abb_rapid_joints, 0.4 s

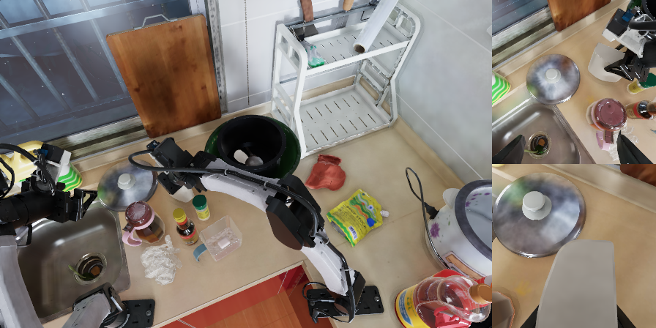R joints 55 129 114 -35 6 6, 357 168 123, 45 47 -76, 73 -69 1, 50. L joints 26 57 80 -79 29 35, 218 324 306, 67 -22 -71, -32 -95 0, 77. Camera -112 -47 875, 55 -2 -83, -5 -100 -1
T_ROB_R: MoveAbsJ [54.6,129.3,113.9,-35.0,6.2,5.7], vmax, fine, tool0;
T_ROB_R: g_MoveTo 49.6;
T_ROB_L: MoveAbsJ [25.6,56.8,80.2,-78.6,29.4,35.0], vmax, fine, tool0;
T_ROB_L: g_MoveTo 77.5;

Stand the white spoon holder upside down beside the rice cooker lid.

T_ROB_R: MoveAbsJ [54.6,131.5,111.2,-33.4,6.0,6.4], vmax, fine, tool0;
T_ROB_R: g_MoveTo 43.8;
T_ROB_L: MoveAbsJ [25.6,56.8,80.1,-78.6,29.6,35.0], vmax, fine, tool0;
T_ROB_L: g_MoveTo 78.2;
